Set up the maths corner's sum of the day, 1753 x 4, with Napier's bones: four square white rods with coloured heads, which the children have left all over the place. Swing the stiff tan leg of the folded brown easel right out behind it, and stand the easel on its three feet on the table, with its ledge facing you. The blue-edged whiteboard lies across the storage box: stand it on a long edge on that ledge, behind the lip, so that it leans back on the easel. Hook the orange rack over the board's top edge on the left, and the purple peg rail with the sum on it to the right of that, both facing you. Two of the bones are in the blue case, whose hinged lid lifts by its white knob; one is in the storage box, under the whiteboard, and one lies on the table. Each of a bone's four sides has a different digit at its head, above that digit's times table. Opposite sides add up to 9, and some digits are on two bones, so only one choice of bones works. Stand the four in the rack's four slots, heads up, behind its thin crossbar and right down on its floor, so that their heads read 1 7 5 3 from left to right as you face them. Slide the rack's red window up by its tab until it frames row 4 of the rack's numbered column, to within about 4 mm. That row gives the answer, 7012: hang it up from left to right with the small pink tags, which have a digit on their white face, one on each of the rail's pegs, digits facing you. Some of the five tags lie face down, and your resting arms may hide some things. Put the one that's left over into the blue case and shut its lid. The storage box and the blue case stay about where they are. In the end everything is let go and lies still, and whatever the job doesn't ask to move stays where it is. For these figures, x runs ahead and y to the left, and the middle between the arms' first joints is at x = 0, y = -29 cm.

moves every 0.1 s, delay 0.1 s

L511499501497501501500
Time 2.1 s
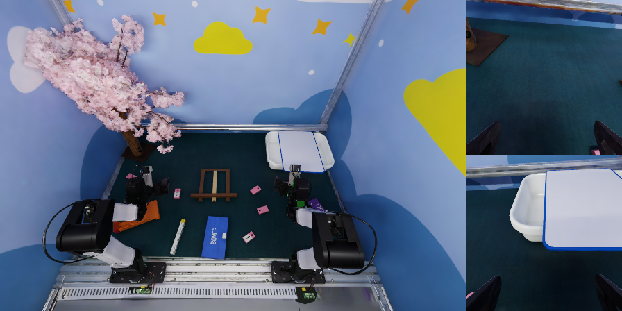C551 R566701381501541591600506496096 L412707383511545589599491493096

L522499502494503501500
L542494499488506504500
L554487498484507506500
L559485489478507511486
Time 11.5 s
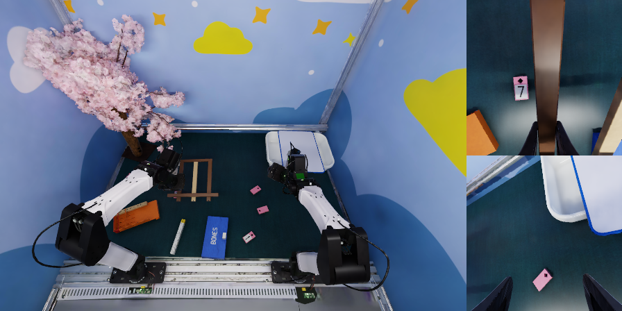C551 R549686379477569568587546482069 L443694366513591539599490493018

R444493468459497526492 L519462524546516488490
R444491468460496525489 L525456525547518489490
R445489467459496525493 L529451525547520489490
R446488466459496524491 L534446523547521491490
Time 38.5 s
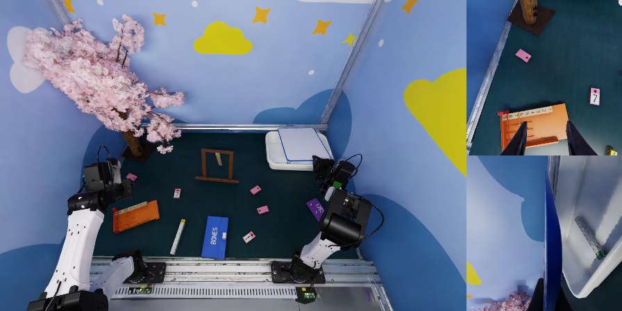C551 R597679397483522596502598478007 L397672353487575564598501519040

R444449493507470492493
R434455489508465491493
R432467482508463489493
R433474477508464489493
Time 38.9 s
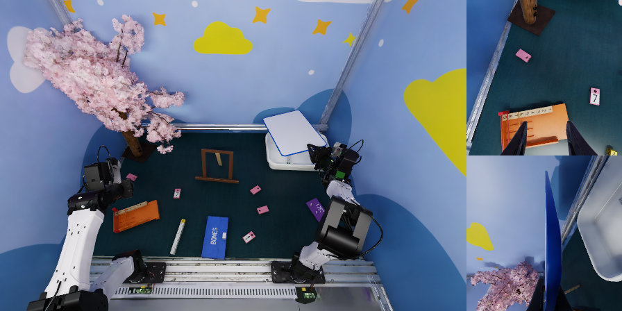C551 R582660397459513590515599493007 L397672353487575564598501519040

R436477472510465488493
R438476470512465487493
R440477467516466486493
R443479466518467486493
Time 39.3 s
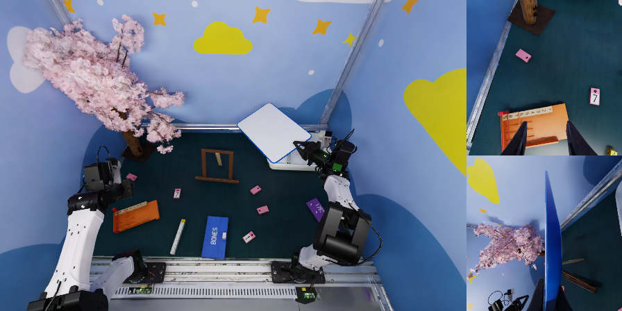C551 R563650391432510573527595513007 L397672353487575564598501519040

R446485465520469487493
R448488465521471488493
R451492467523473488493
R453495469525474488493
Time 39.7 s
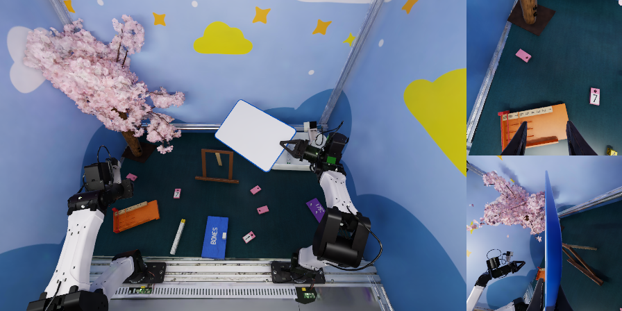C551 R547642383414507550532584543007 L397672353487575564598501519040

R455500474527476489493
R457506477528478489493
R458520486527480489493
R460529494527481489493
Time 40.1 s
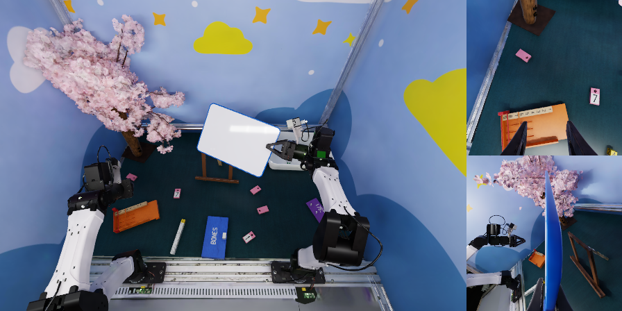C551 R532639376405506530528561575007 L397672353487575564598501519040

R462546506524483489493
R464559514521485488493
R468572523516488489493
R473580529512490489493
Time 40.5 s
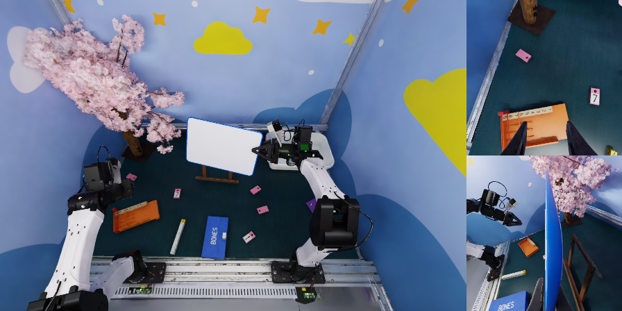C551 R519648379402511515518533593007 L397672353487575564598501519040

R483576528505493492493
R490569524500495494493
R496550514497497497493
R497534507496497499493
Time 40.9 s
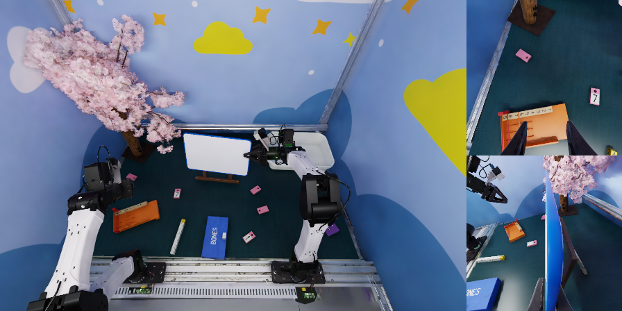C551 R514669390402517510514523596007 L397672353487575564598501519040

R498521499495497500493
R498514497495498500493
R498513494494498500493
R498514493492498500493
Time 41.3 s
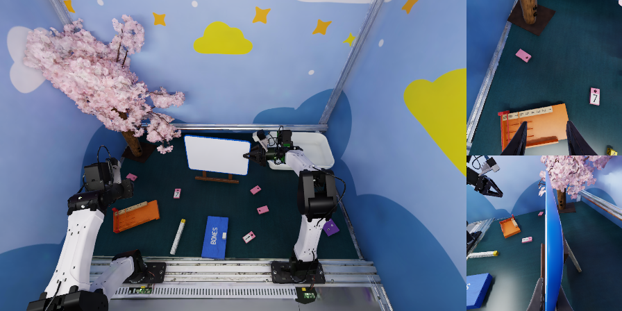C551 R514672392402518510514519597007 L397672353487575564598501519040

R498514493492498500493
R498514493492498500493
R498513494492498500493
R498510494493499501493
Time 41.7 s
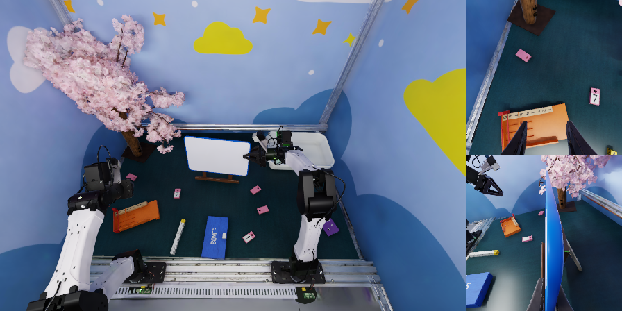C551 R514674392402519509513521597007 L397672353487575564598501519040

R498505495495499501493
R499501496
R500501497
R500500497
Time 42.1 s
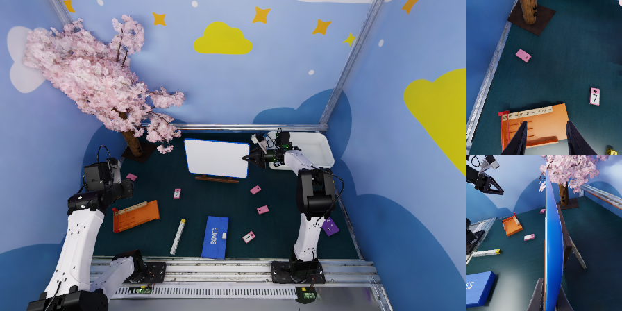C551 R513675391402519508513524596007 L397672353487575564598501519040

R500500497
R500500497
R500500498
hold
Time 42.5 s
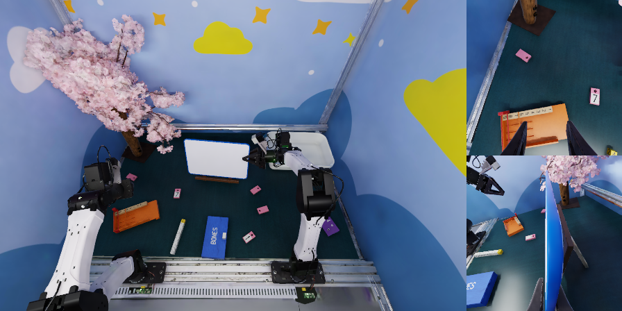C551 R513676391402519508512526596007 L397672353487575564598501519040

hold
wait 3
R500506504
R499512508
R499516508
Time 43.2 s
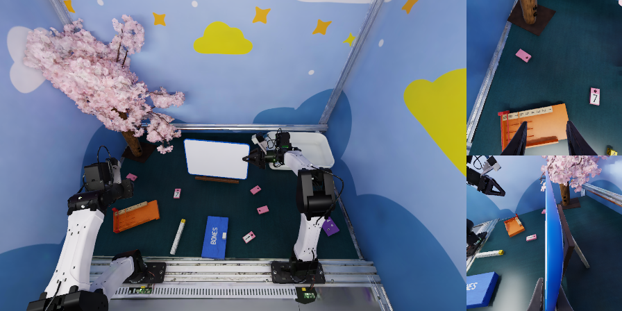C551 R513676391402518507512526596007 L397672353487575564598501519040

R499520508499500500493
R499518505498500500493
R499517503
R499512502
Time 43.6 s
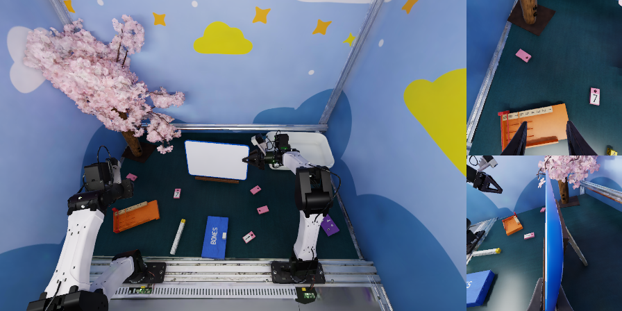C551 R513680392402518507512527596007 L397672353487575564598501519040

R499509502
R499506502
R499505502
R499505501
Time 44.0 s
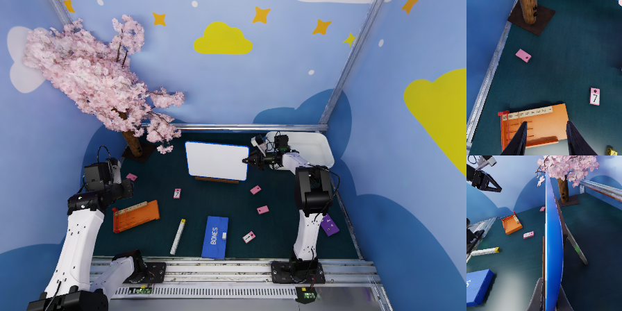C551 R513682393402518507512527596007 L397672353487575564598501519040

R499506501
R499505501
R500504501
hold
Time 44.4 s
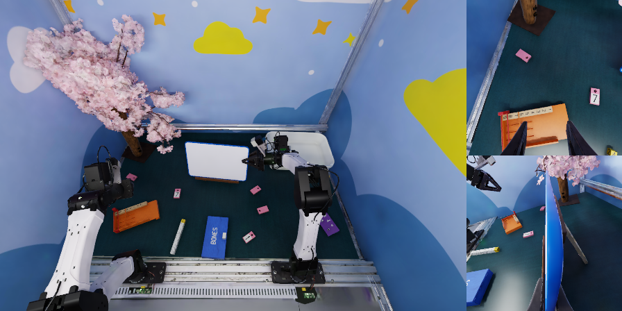C551 R513683393402518507512528595007 L397672353487575564598501519040

hold
hold
R500500500500500500519
R500500500500500500519
R500500501500501500515
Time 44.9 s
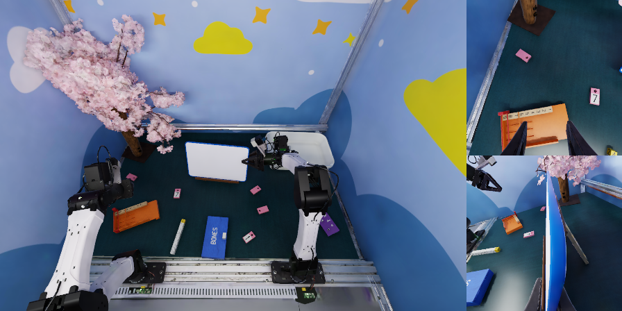C551 R513683393402517506511528595017 L397672353487575564598501519040

R501502502
R501503502
R501503501
R509501500
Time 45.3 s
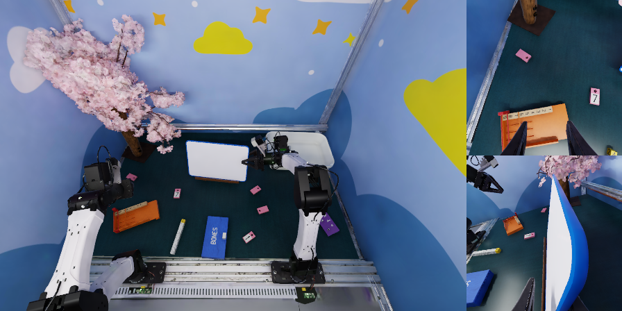C551 R512682393402516506510527596025 L397672353487575564598501519040

R518499499
R530496499499500498500
R541492500
R541492496499501498500 L499502500498504502500
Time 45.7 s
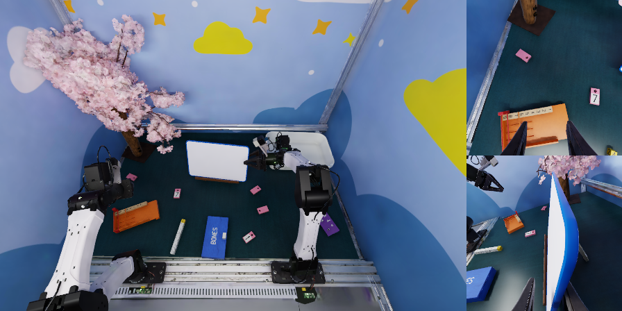C551 R517682393402518506511527595025 L397672353487575564598501519040

R535497484495502497500 L499504500495508504500
R532496473491507493500 L498509500491515507500
R535491470490512489500 L498511499488521509500
R542486467490520484500 L498514498485528510500
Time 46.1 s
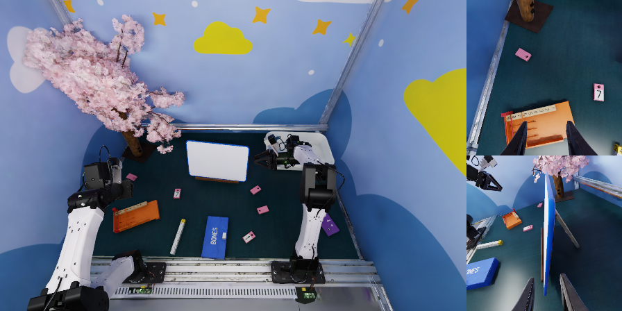C551 R528682391403522510517531593025 L396674353488578562599506512040

R547480469491526481500 L499516496484533511500
R544484475491530480500 L500518495483536511500
R542492481490532480500 L500518495483538510500
R540499486489534481500 L500521495483539509500
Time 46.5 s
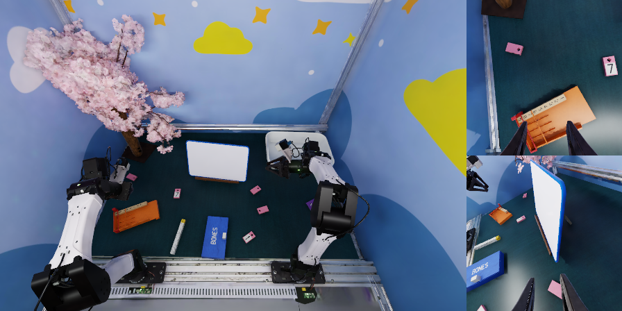C551 R540676378412538529543535583025 L394680354495587550597516482040

R540502487488535481500 L499523494483539508500
R541502488489537482500 L499526493483539507500
R542501488490538482500 L498526493483539506500
R544500486491539482500 L497528493483539505505
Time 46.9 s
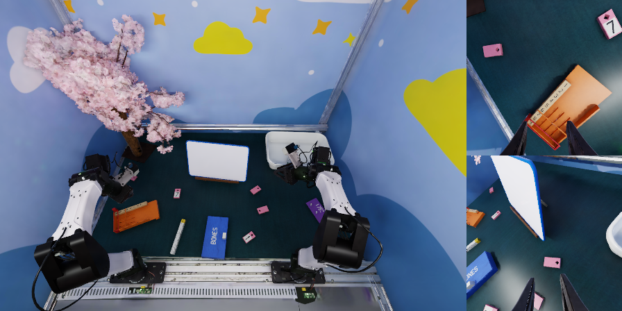C551 R549675372433556549572533562025 L392688354502594534583518447040

R546499485492539482500 L496529493483539505505
R548498481493540482500 L495530492483538504500
R549499476493540483500 L493530491484536504500
R549499471493540483500 L494525490486530503500
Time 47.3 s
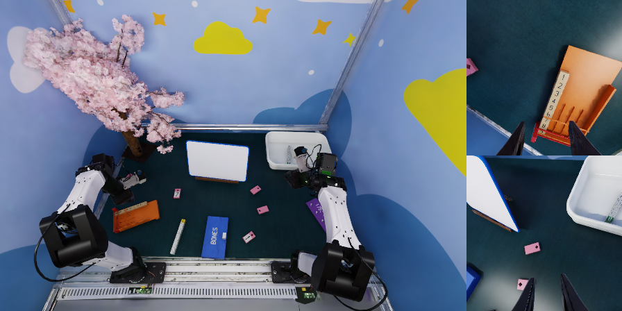C551 R560674366463568563593522531025 L390699354506598517557511418045

R549497468494539483500 L495520490488524503500
R544497469495535485500 L498510491492516501500
R540497470496531486500 L500504493495510500500
R532498477497524489500 L501500494496505499500
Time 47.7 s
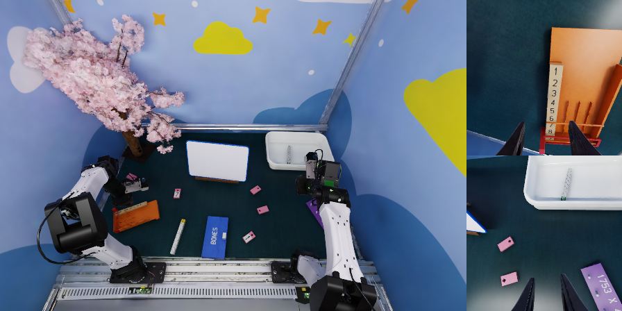C551 R571672357495574567599510497025 L388705353505600507537504407045

R525499483498518491500 L502500494496503499500
R517499489499512494500 L502500494496502499500
R512499493499508495500 L503500494496501499500
R509497496500505496500 L503500494496501498500
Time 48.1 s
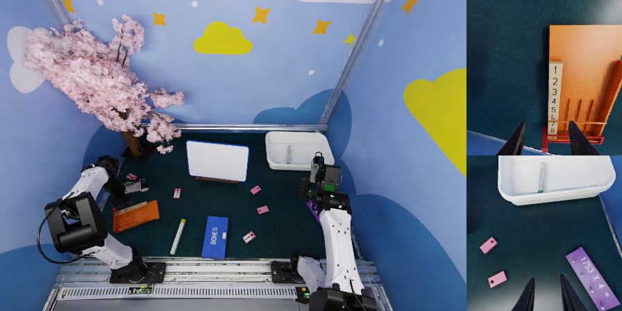C551 R576673353508576565598504482025 L387705353504600506535504406045

R507496497501504496500 L503500494497500498500
R506496498501503497500 L502500495
R506496498502503497500 L502500497
R505496499502502497500 L502500498
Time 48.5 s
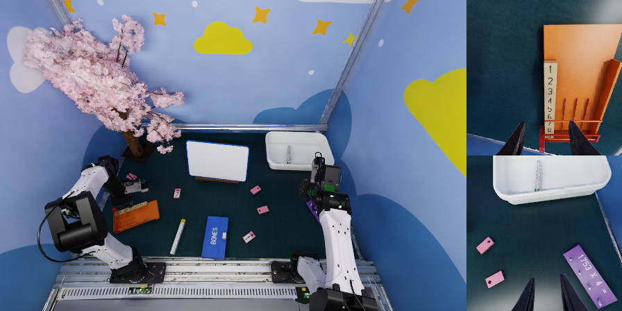C551 R577673352511576564598503480025 L388705352505600504534502406045

R504497499
R502498500
hold
hold
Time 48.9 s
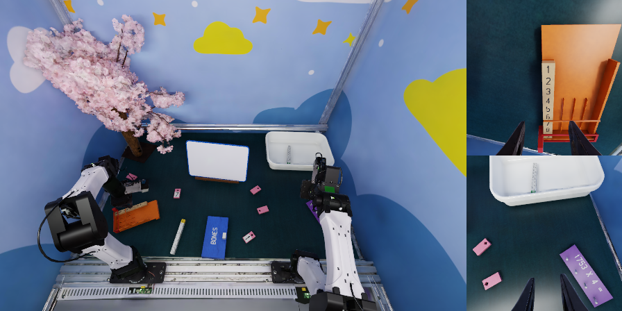C551 R578672352514575565598501479025 L388705351506600503534501406045

hold
hold
hold
hold
hold
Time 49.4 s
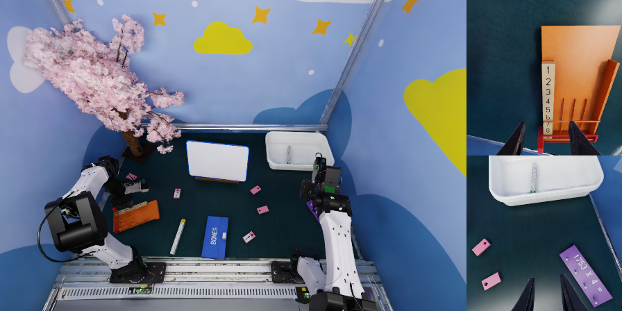C551 R578672352514575565598501478025 L388705351506600503534501406045

hold
hold
L501512499
L502523499
L502532500
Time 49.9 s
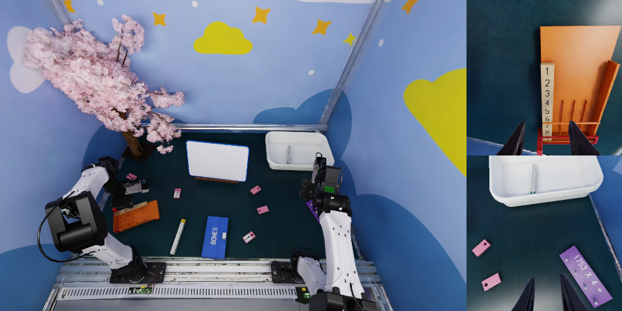C551 R578672352514575565598501478025 L389707351507600503534500406045

L500533504
L499529507
L499523508
L498513509
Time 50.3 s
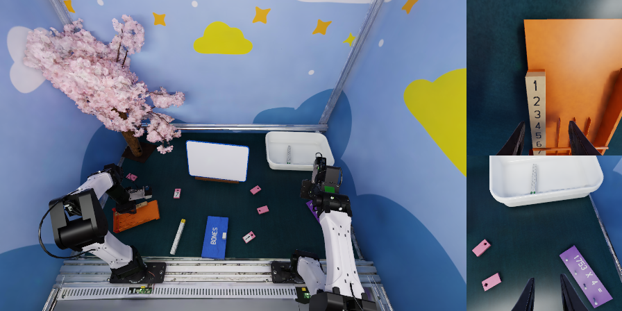C551 R578672352514575565598501478025 L389716349507600502534499406045

L499508508
L500505506
L501505503
L501505502
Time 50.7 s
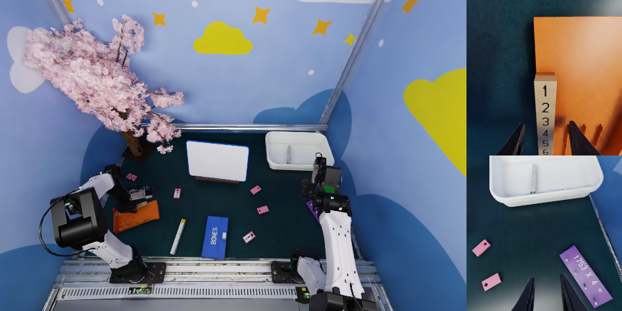C551 R578672352514575565598501478025 L389717351506600504534502406045

L501505501
L501504500
L501502500
hold
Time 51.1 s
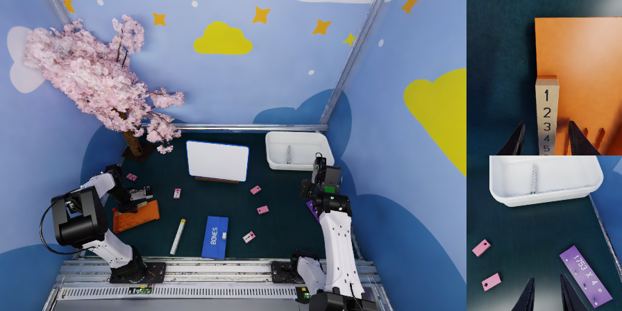C551 R578672352514575565598501478025 L389718351506600504534501406045

hold
hold
hold
L500500500499500501460
L500500500499500501460
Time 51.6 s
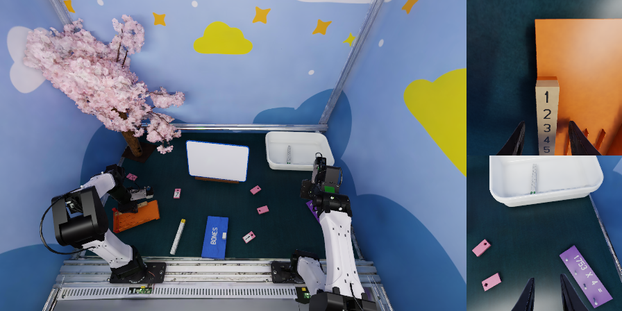C551 R578672352514575565598501478025 L389719351506600504534501406035

L499500500499500501476
L499500499499500500484
L499500498499500500484
L499500499499500500484
L499493499
L499487498
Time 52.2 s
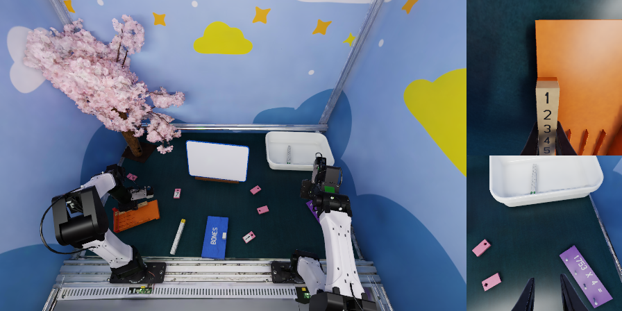C551 R578672352514575565598501478025 L389719351506600504534502406016

L499476498
L498467501
L498465502
L498467501
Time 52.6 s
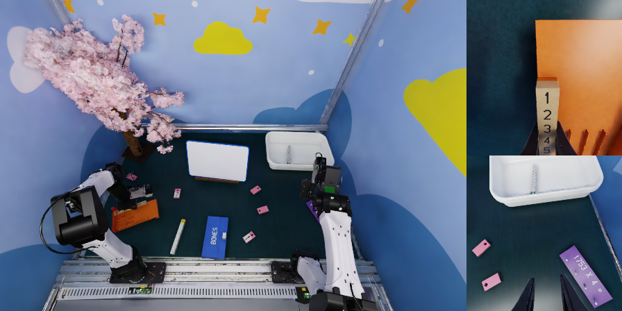C551 R578672352514575565598501478025 L389715351507600501534498406016

L499476498
L499483498
L498487499
L498487501503500502490
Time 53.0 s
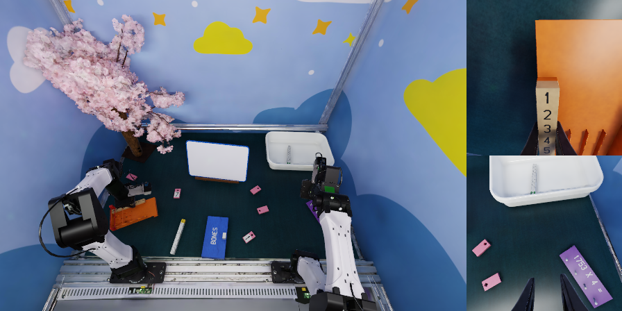C551 R578672352514575565598501478025 L390711350508600500534497406016

L497487503504500502490
L497489504504500502490
L498493503503500501490
L499498502
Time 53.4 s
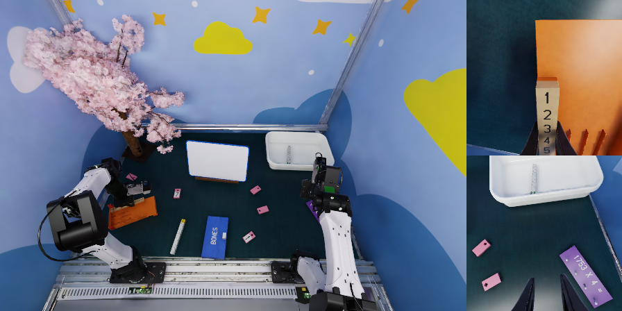C551 R578672352514575565598501478025 L389708351506600503534500406016

hold
hold
L508494508505497499490
L516488517509495497490
L532477531518490494490
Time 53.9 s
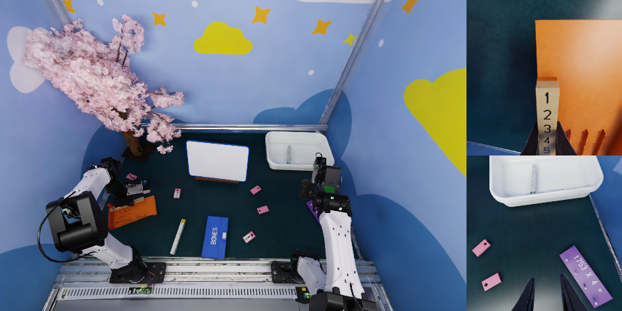C551 R578672352514575565598501478025 L390707351506600504535502406016

L546469543525486491490
L558463549530482487490
L564461549531479483490
L566464545530477479490
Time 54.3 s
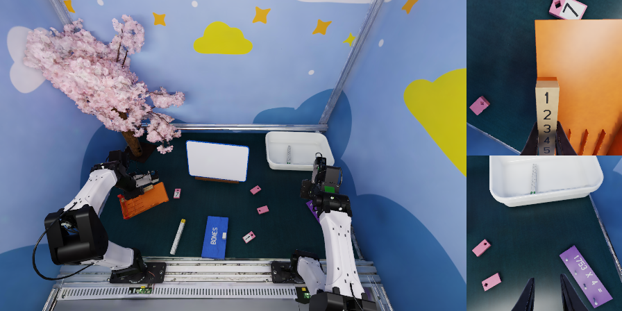C551 R578672352514575565598501478025 L404696361509596527544521413016

L565464545529475477490
L560465544529474475490
L556463544529473475490
L547464543529471474490
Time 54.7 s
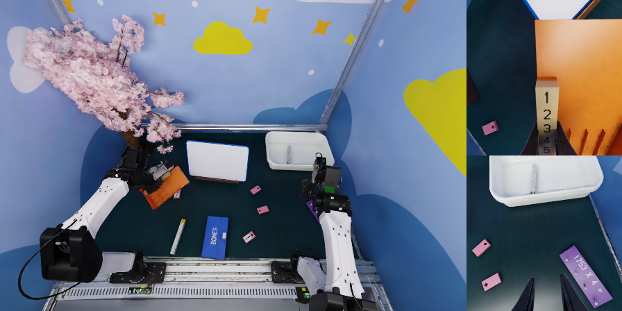C551 R578672352514575565598501478025 L425687370519583552563531429016

L542462543529470473490
L535463542529469471490
L531462542529469470490
L526465542528470469490
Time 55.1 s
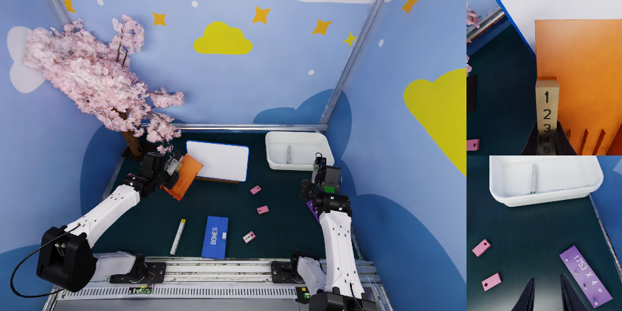C551 R578672352514575565598501478025 L441681377520567572583527452016

L523470543528471469490
L517481545524475472490
L513487546521479475490
L507488542518484481490
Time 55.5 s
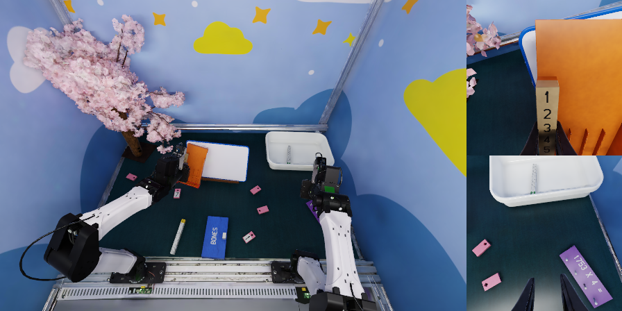C551 R578672352514575565598501478025 L449679387515550585596513476016

L505487537516489486490
L504481527515493489490
L504476520514496491490
L503474515513497493490
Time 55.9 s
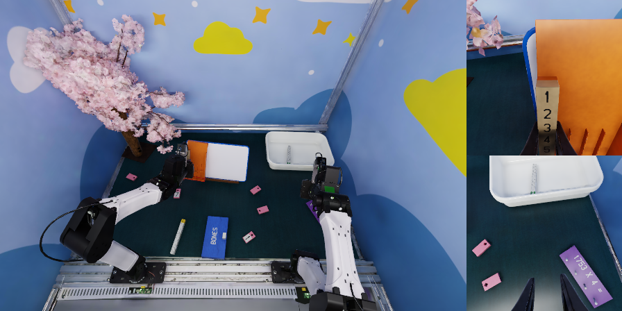C551 R578672352514575565598501478025 L451683394510545589599506485016

L503477513511497494490
L502479512510497495490
L502480511509498495490
L502482510509498496490
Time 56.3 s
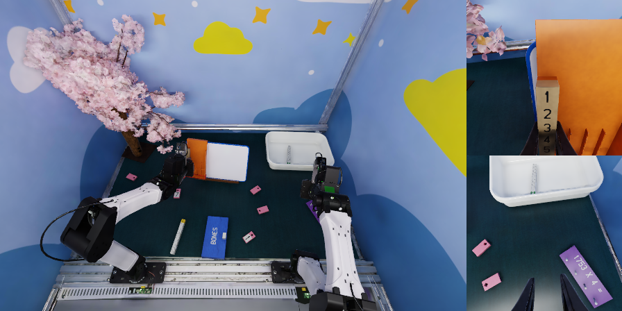C551 R578672352514575565598501478025 L451681395510541591599504487016

L502486508507499496490
L502490506505499497490
L501493504504500498490
L502495502
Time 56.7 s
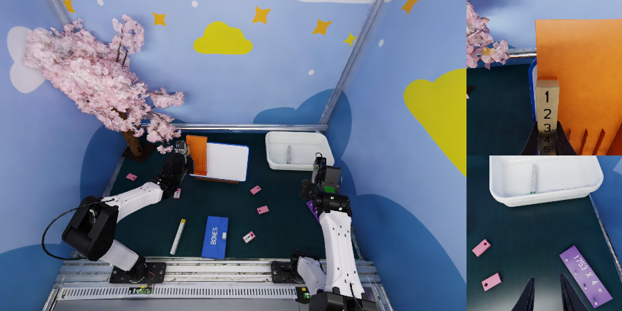C551 R578672352514575565598501478025 L451678397510536593599502489016

L501498500
hold
L500503499
L500503499
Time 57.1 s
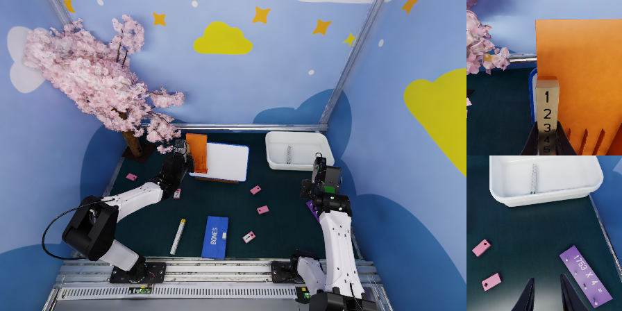C551 R578672352514575565598501478025 L451676398510533594599501489016

L500503499
L500503499
L500503499
L500503499
L500503499
L500503499
L500504502
L500505506
L500506509499502500490
L500503511
L500496510
L502490508504502499490
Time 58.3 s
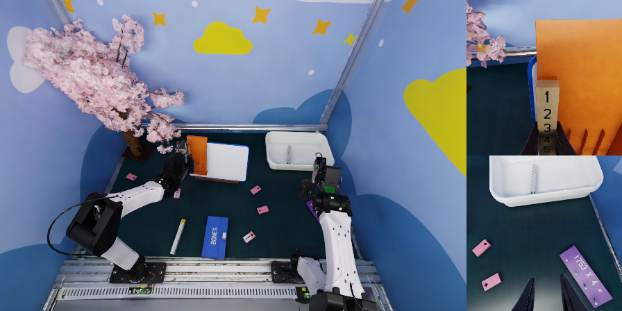C551 R578672352514575565598501478025 L451681399510537592599502488016

L503489505504502499490
L502489505504501499490
L501491504503501499490
L501491504
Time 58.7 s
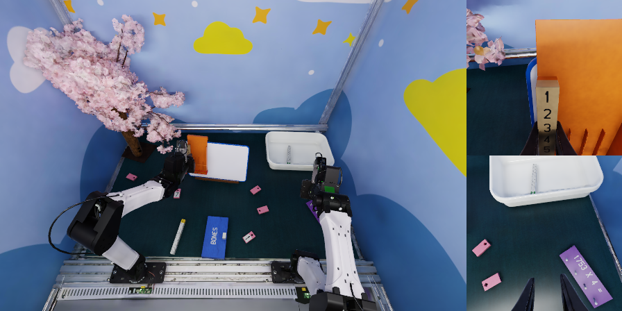C551 R578672352514575565598501478025 L451680400511536593599502487016

L501492504
L501494503
L500497501
hold
